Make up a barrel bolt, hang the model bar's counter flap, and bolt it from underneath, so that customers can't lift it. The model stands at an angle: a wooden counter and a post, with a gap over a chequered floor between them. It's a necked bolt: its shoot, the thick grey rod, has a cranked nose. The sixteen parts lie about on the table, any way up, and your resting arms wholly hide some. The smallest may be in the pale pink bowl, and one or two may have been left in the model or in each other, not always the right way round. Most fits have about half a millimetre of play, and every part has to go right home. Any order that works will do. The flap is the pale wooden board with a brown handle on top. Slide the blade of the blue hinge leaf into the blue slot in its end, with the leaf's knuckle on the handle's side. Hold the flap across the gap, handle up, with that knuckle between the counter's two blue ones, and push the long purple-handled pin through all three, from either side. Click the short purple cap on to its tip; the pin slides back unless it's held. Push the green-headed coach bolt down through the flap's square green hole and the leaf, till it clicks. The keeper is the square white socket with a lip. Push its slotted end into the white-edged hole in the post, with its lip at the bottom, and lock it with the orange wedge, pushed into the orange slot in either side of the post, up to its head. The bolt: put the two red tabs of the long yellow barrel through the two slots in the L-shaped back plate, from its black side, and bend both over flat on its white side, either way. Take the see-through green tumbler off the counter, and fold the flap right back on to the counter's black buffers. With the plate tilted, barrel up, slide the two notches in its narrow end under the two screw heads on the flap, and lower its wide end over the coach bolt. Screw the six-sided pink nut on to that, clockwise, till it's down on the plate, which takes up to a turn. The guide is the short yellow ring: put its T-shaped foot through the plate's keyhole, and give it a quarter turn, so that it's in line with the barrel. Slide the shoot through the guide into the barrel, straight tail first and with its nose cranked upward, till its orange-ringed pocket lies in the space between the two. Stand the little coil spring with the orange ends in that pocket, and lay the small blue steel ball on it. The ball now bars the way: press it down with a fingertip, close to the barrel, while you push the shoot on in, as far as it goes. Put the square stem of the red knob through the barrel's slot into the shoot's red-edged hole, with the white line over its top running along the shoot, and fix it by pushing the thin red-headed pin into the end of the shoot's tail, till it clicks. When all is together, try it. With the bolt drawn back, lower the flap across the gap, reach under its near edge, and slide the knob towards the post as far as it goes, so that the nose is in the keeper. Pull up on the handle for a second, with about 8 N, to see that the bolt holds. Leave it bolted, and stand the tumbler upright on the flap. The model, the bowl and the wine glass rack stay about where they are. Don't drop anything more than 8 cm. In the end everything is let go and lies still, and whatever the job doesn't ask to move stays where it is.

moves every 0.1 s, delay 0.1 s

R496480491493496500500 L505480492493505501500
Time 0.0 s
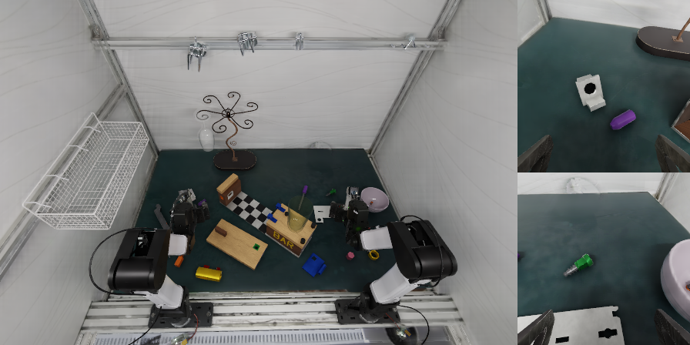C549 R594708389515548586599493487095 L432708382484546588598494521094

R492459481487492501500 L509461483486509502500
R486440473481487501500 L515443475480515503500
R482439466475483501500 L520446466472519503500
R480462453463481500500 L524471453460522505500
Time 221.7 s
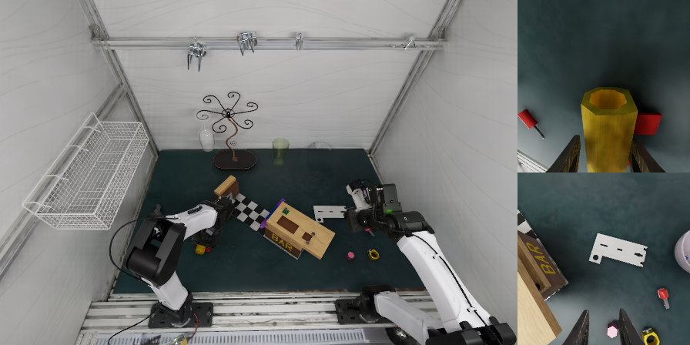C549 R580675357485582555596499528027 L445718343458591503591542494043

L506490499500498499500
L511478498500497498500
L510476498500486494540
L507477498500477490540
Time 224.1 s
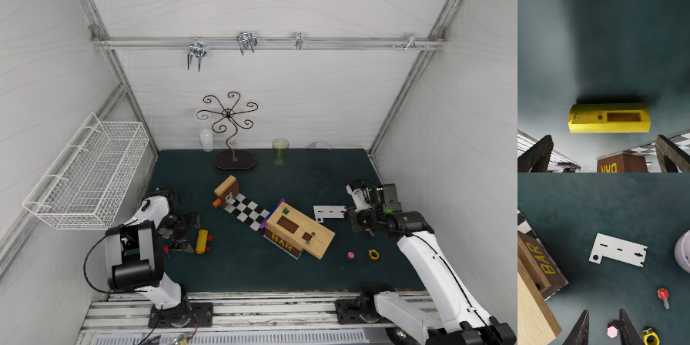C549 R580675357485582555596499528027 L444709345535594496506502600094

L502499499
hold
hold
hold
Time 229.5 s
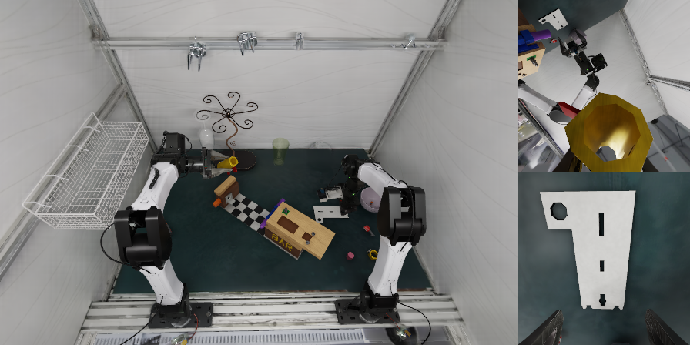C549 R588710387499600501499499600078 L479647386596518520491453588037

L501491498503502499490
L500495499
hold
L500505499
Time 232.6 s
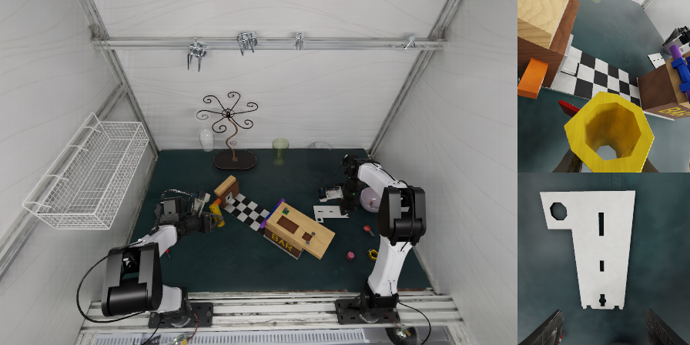C549 R588710387499600501499499600078 L464703363570550551572450451037

L483510511550506524490
L487509515539503518490
L490508515529502513490
L492497516523500509490
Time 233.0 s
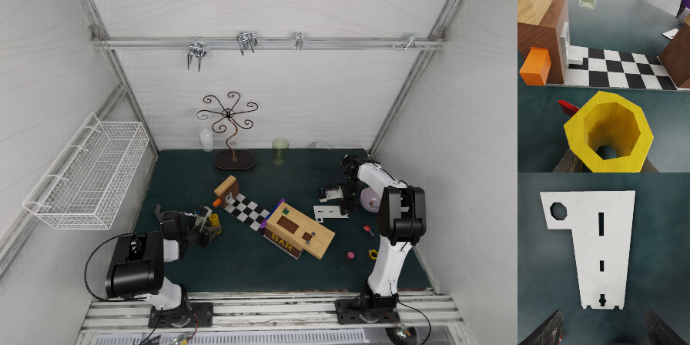C549 R588710387499600501499499600078 L461714362565544562574481435037

L492488515518499506490
L493487510513498504490
L494489507510498503490
L495492505508498503490
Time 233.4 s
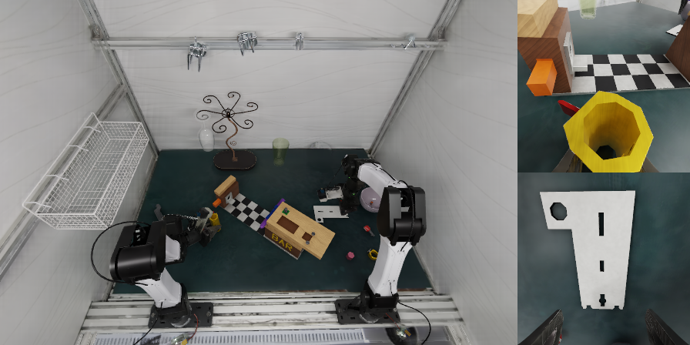C549 R588710387499600501499499600078 L460714365565539566573492432037

L495494503506498502490
L495496503504498502490
L496497502503499501490
L498498501
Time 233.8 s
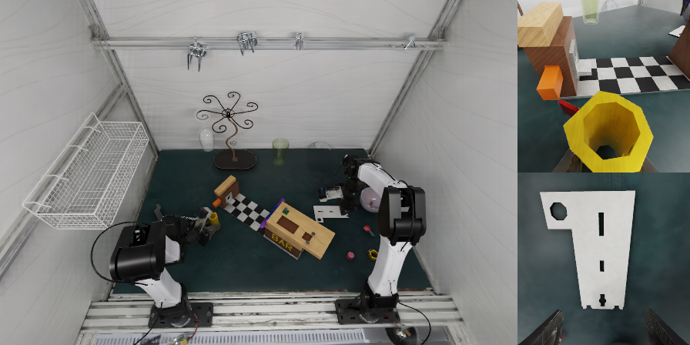C549 R588710387499600501499499600078 L459713366563537568574497433037

L500498500
hold
hold
hold
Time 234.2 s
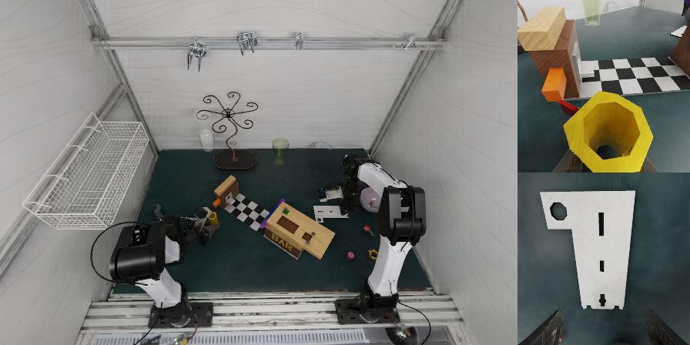C549 R588710387499600501499499600078 L458712366563536569575498433037

L501504500
L502508500
L502510501
L502511500
L502507501
L501505501
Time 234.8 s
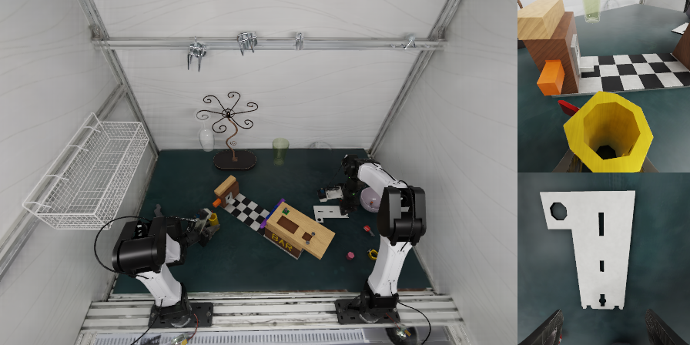C549 R588710387499600501499499600078 L458715366563537569575498433037

L501504501
L501503500
L502503500
L502503499
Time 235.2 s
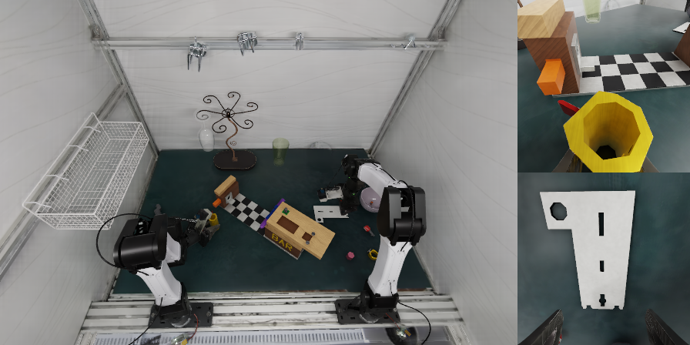C549 R588710387499600501499499600078 L458715367562536569575499433037

L502503499499500499518
L502503499499500499518
L501503499499500499516
L501504498
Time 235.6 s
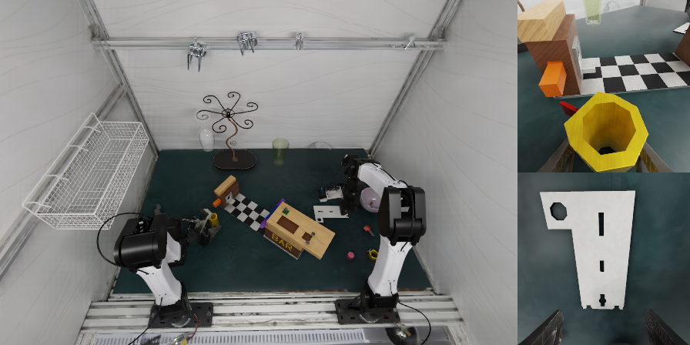C549 R588710387499600501499499600078 L458715367562535570575500433053

L501504498497500499500
L501503498
L501503498
L501502498
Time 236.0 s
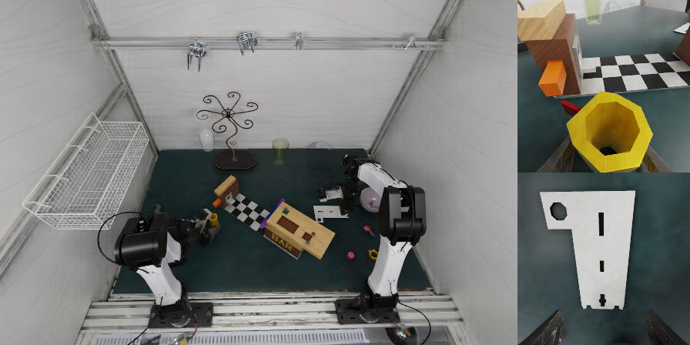C549 R588710387499600501499499600078 L458715367562535570575500434053

L494499491
L487495484
L482489479
L480486478
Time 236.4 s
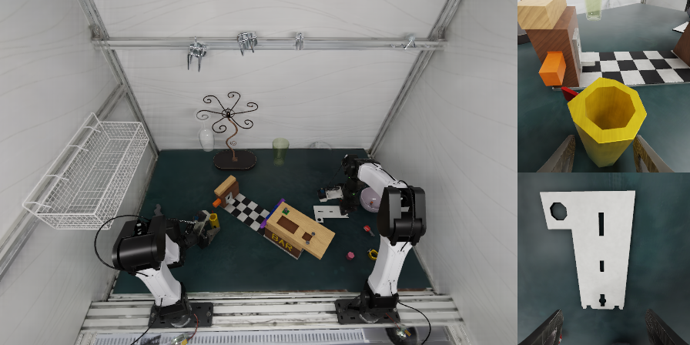C549 R588710387499600501499499600078 L456715365561536570576497435053

L492471481492497502500
L504458483481492504500
L510453487474481507500
L507465488466470508500
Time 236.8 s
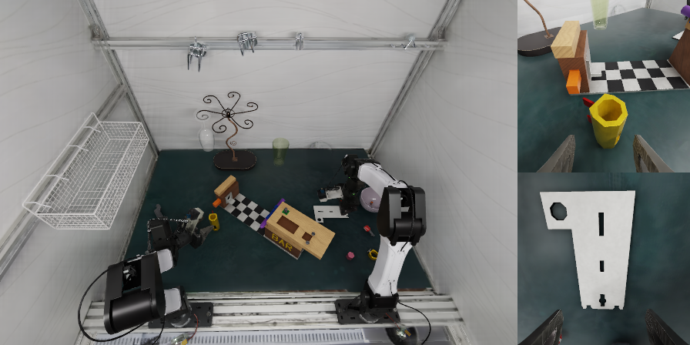C549 R588710387499600501499499600078 L453700362557538573578502438053

L501499484462458506500
L491518484465449508500
L484532488480443508500
L478529495497440509500
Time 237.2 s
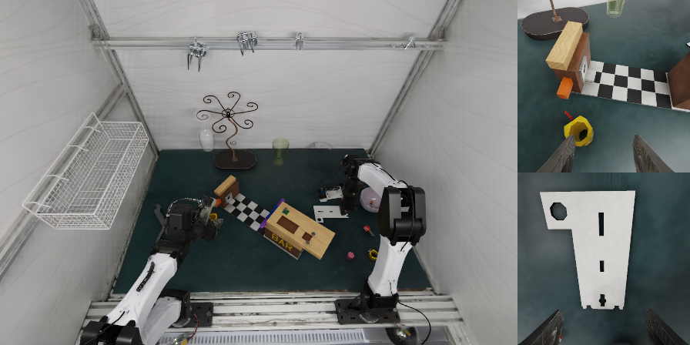C549 R588710387499600501499499600078 L463693357535561571592494460053

L474535502512442506500
L472540508522446502500
L473519513524459499500
L480489518524471495500
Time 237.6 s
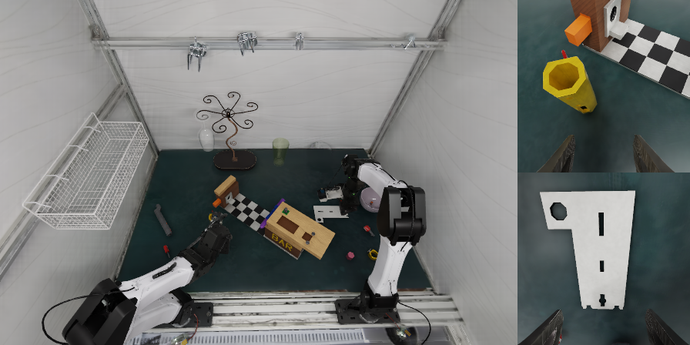C549 R588710387499600501499499600078 L462714351496567574600507500053

L491464524523482491500
L496467519518488493500
L496478512511492496500
L496482509508494498500
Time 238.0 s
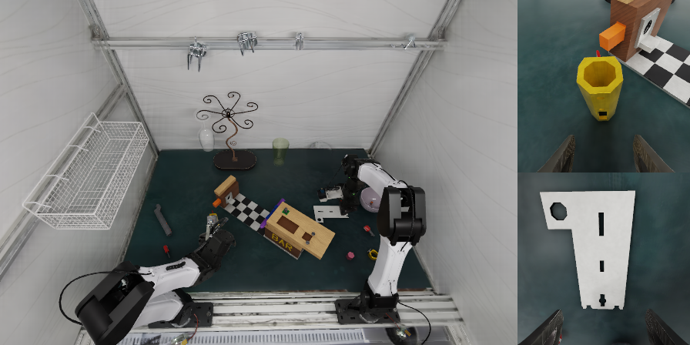C549 R588710387499600501499499600078 L458712354485556582598502517053

L498486507506497499500
L499491505503498500500
L500496502
hold
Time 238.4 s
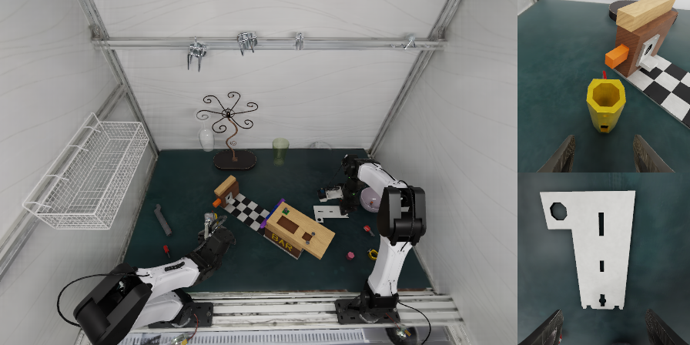C549 R588710387499600501499499600078 L458708356482550585598499521053

L500503499
L499504498
L499504498
L499504498
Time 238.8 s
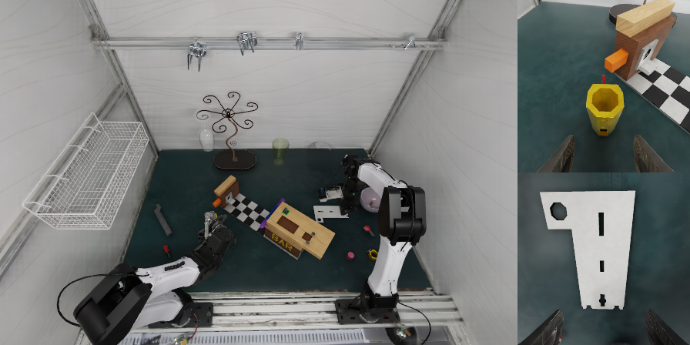C549 R588710387499600501499499600078 L458707357482550585598499522053

L500503498
L501502499
L501502499
hold
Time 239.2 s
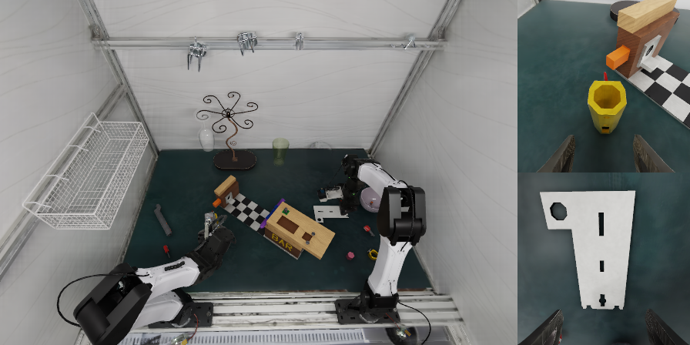C549 R588710387499600501499499600078 L457708356481551584598500522053

hold
L499506511
L497510521
L498511526
L502505528504503498500
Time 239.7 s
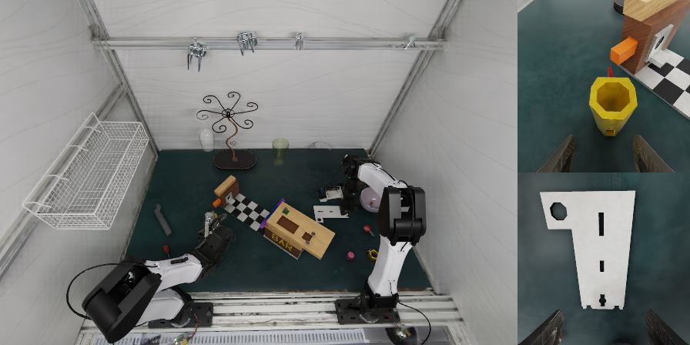C549 R588710387499600501499499600078 L455713359478555581597504524053

L506498525506504496500
L506496522507504496500
L506493516506503497500
L506492511505502497500
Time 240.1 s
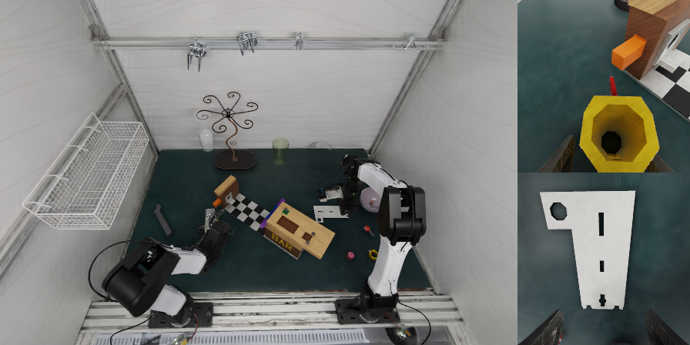C549 R588710387499600501499499600078 L455715364480554582597503522053

L505492508504502498500
L503494505503501498500
L502495504503501499500
L501496504
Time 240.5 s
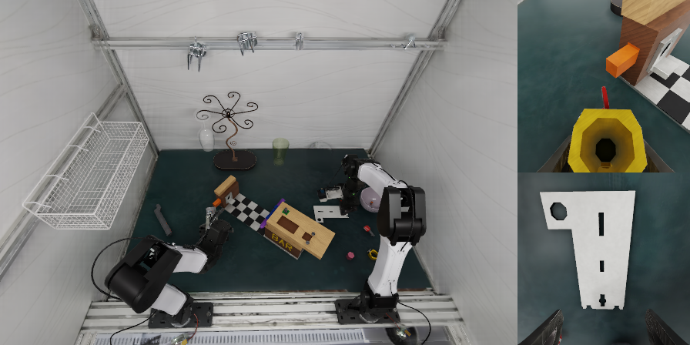C549 R588710387499600501499499600078 L456714366481552583598501521053

L501497503502501499460
L500499501501501499460
L500500500500500500466
L500501499500500500469
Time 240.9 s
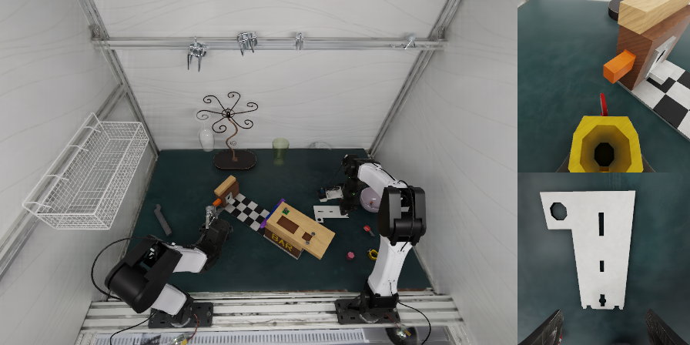C549 R588710387499600501499499600078 L456713367482551584598500521032

L500501499500500500469
L500501499500500500469
L499491499
L499482499
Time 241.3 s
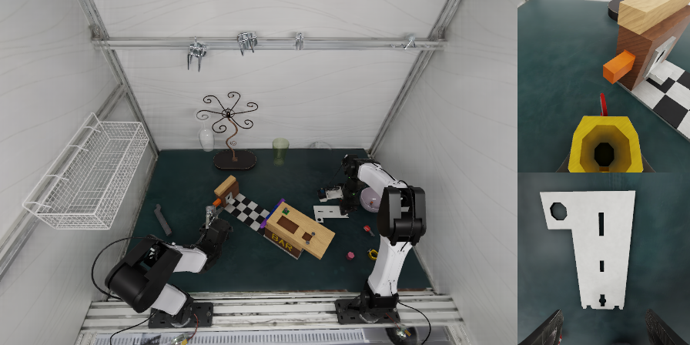C549 R588710387499600501499499600078 L456713367483551584598500521032

L501473499501501501490
L504467501
L518463500507508504490
L529462498512513507490
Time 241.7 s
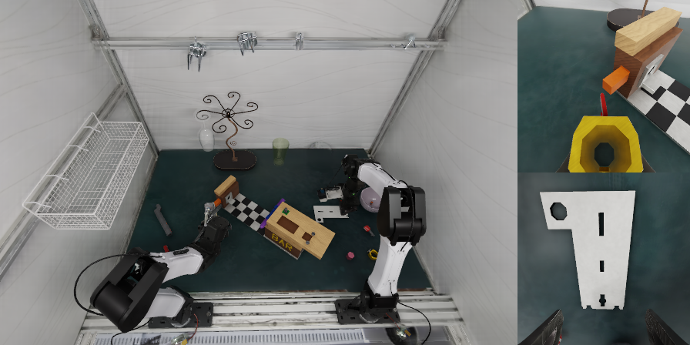C549 R588710387499600501499499600078 L457706367484549586598498519032

L542457497519520511490
L547452498525523512490
L550446499530524511490
L554439500533525510490
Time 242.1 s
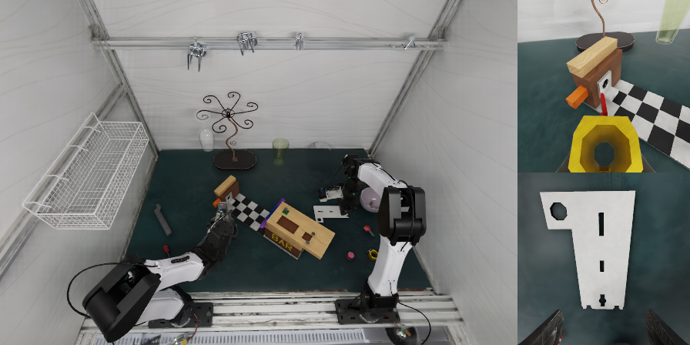C549 R588710387499600501499499600078 L470697366500535594600508497032

L557435500534526509490
L560433498535528508490
L561431496535529508490
L564428495536530507490
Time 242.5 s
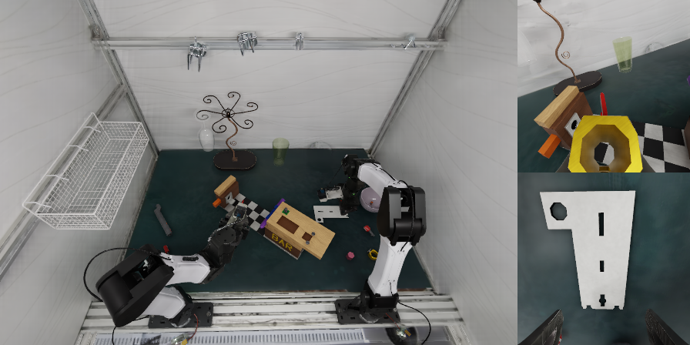C549 R588710387499600501499499600078 L486685367523512597594525475032

L567424493537532506490
L567424491537533506490
L566428487536533507490
L565432484536534508490
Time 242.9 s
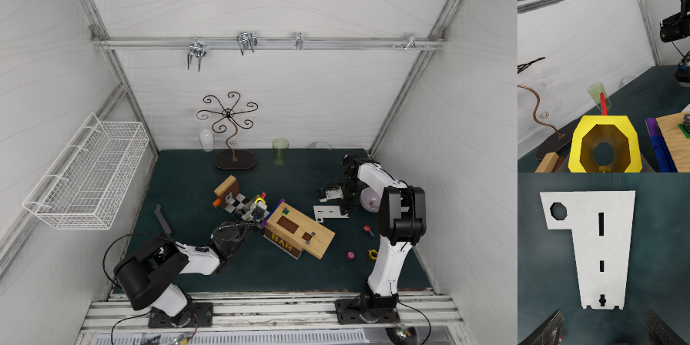C549 R588710387499600501499499600078 L505669368550490586580543458032

L565437483535534509490
L562441482534533510490
L561445482533533511490
L560450481532533513490
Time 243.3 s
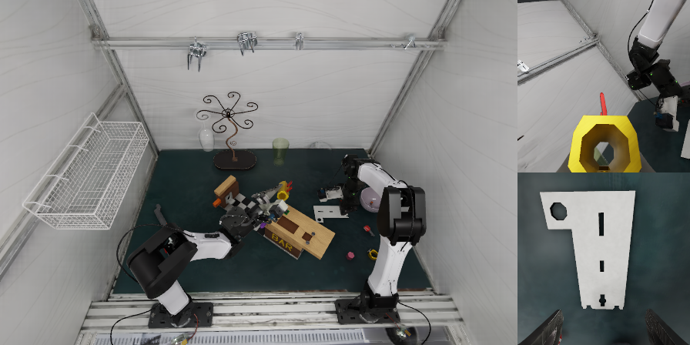C549 R588710387499600501499499600078 L525650367575471559561564453032

L542470484522524511490
L523490487512515508490
L509505490504508506490
L505505496501504504490
